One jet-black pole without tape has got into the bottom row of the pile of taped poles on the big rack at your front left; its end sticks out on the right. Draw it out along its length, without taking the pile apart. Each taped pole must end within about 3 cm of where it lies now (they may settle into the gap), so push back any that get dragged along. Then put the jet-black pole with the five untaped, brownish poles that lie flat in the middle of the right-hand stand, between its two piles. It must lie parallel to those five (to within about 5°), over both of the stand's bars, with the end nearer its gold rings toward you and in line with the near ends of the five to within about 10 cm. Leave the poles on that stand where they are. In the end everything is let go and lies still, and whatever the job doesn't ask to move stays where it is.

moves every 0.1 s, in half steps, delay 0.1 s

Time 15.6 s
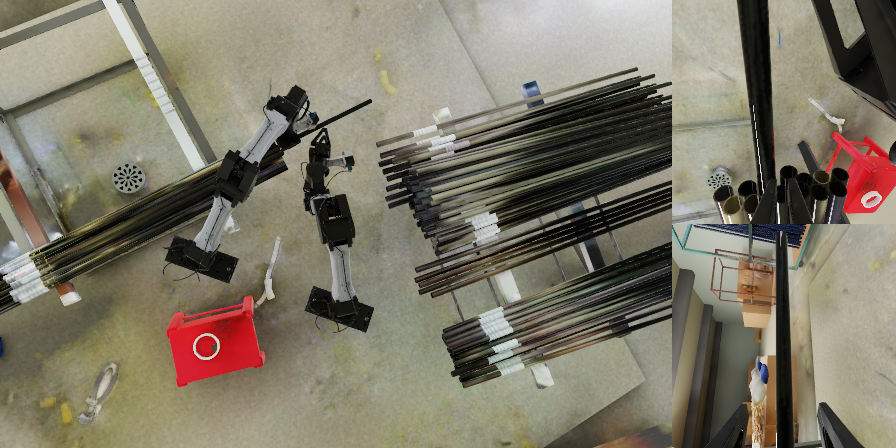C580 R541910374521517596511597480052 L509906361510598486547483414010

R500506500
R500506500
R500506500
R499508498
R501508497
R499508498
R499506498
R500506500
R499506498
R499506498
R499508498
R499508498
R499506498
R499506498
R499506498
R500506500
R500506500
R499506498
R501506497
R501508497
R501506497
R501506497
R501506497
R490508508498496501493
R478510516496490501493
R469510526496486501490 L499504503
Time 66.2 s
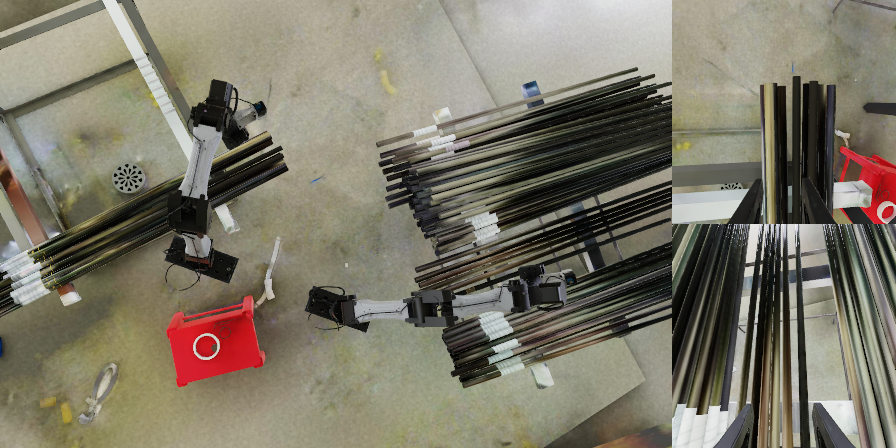C580 R703867260564567537534519408044 L477870358536593508548489413029

R482506498
R485502499
R485500501
R485498501
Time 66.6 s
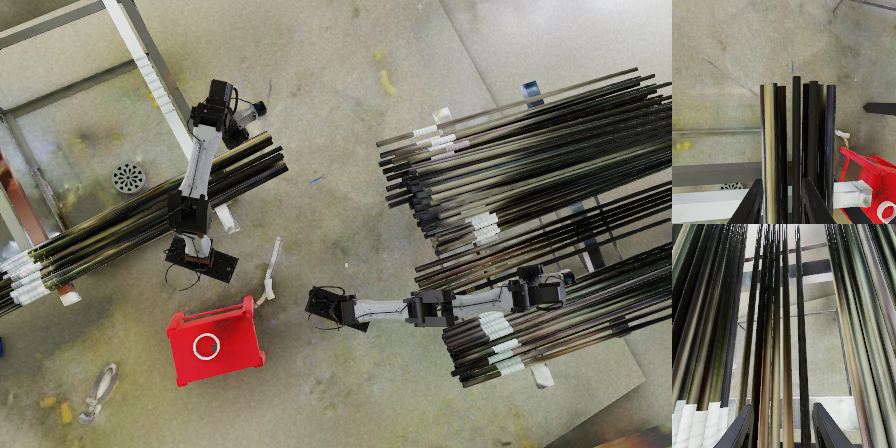C580 R702868260563568537533519408044 L477870358536593508548489413029

R485498501
R487498500
R487498500
R487498500
R487498500
R485498501
R487496500
R489492499
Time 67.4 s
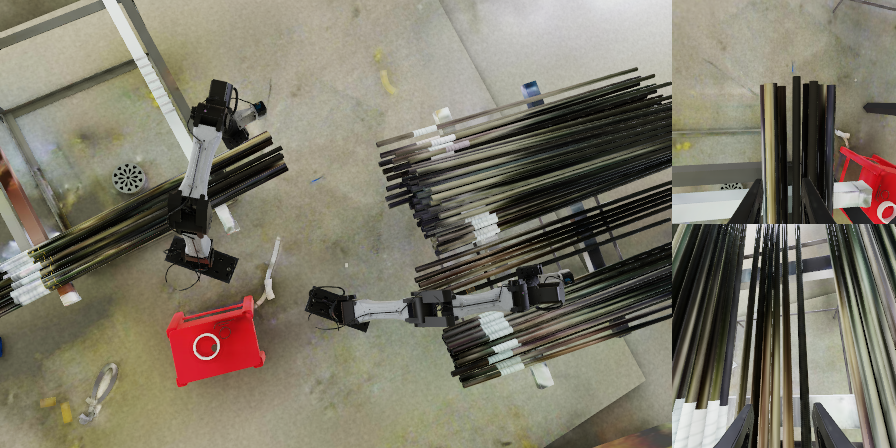C580 R701870260562569537533520408044 L477870358536593508548489413029

R491488499
R491488499
R492488501
R492488501
R492488501
R491486499
R491488499
R493488498
R493486498
R493486498 L523518507499500503495
R494486500 L548534511496502508495
R494486500 L560548515496500512500
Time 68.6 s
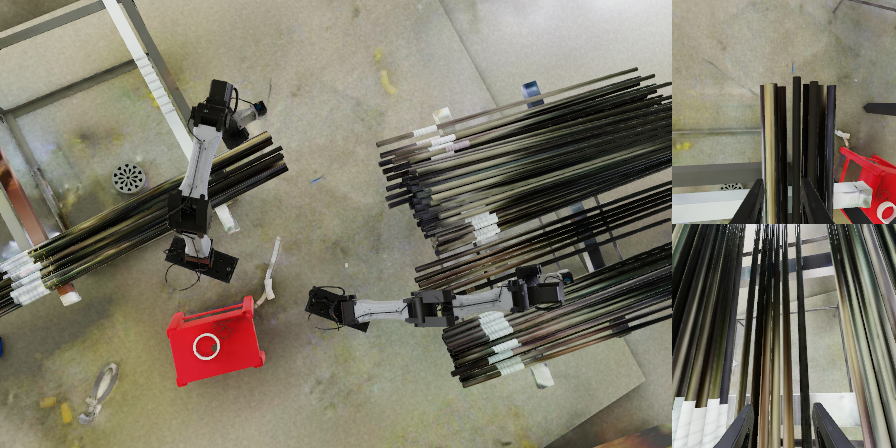C580 R701870260562570537533520408044 L479871358536593507548488413025

R494486500 L568554519494500515493
R493486498 L562550527497496516493
R493486498 L556542534501494516500
R493486498 L559538537503494516494
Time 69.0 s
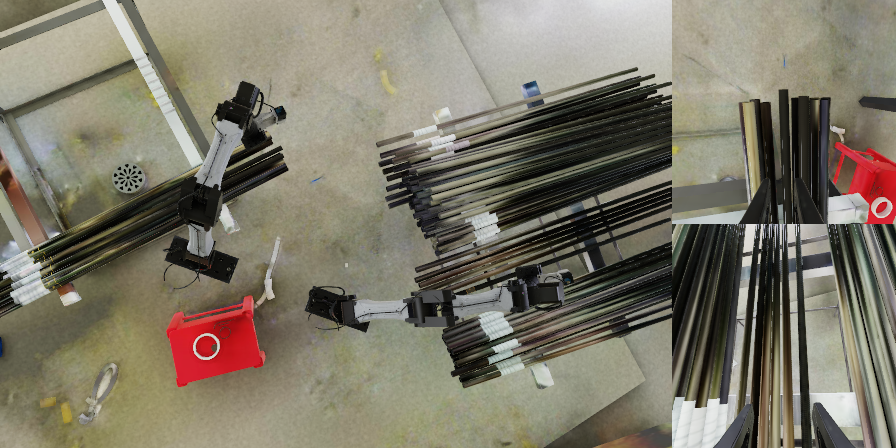C580 R701870260562570537533520408044 L491882358529596499545485412019

R493486498 L562536534503494516494
R494486500 L560536532503494516500
R496486499 L559542531501494516495
R496486499 L557548529501494516495
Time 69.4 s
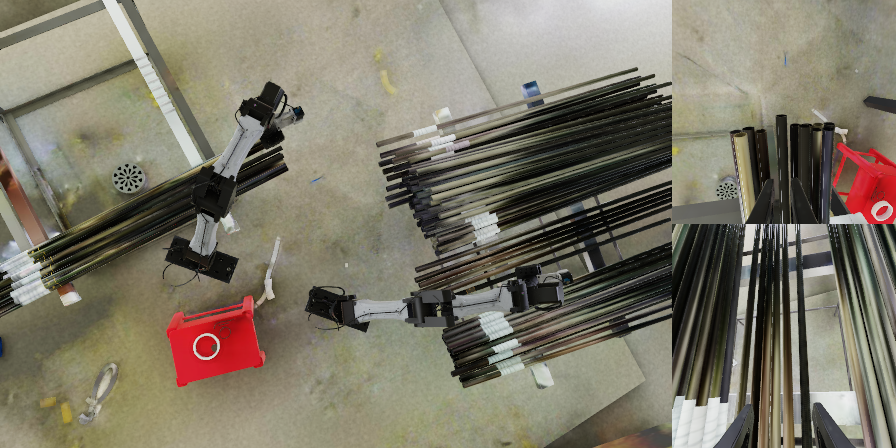C580 R701870260562570537533520408044 L502889361523597497546487412011

R497490499 L543538527501494515500
R497492499 L535544522501494515500
R497492499 L531548521500496517500
R497492499 L523558518500496517500
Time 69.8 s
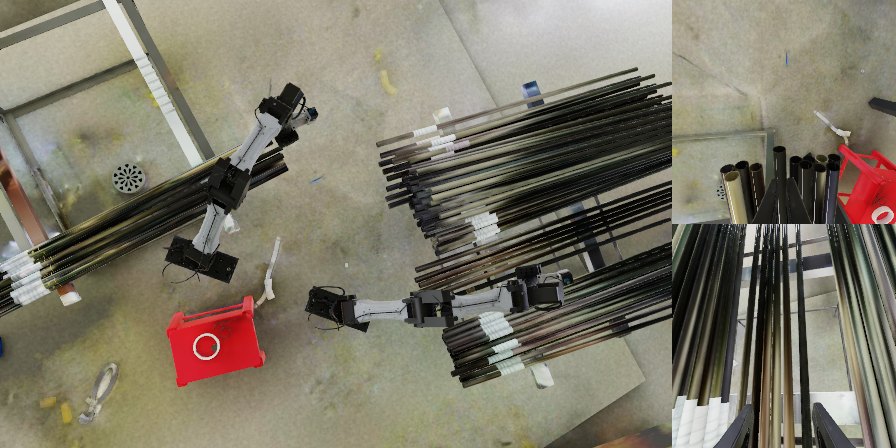C580 R701869260562570537533520408044 L510898364517598496547489412008

R497492499 L517564513498496518500
R497492499 L506566506497496516500
R499496498 L504560511501498515500
L498544513502498512500
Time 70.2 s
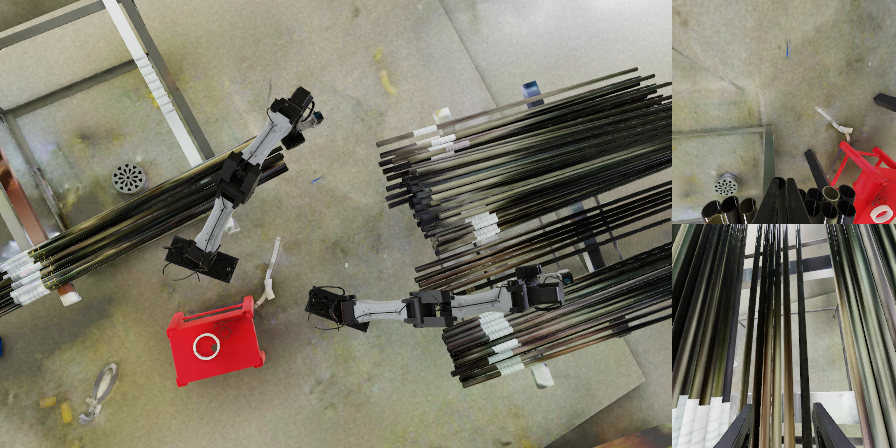C580 R700868260562569537533520408044 L512909364510599492548488413008

L496532512503498509500
L490514508506498504500
L482504504506498504500
L475500496506498504500
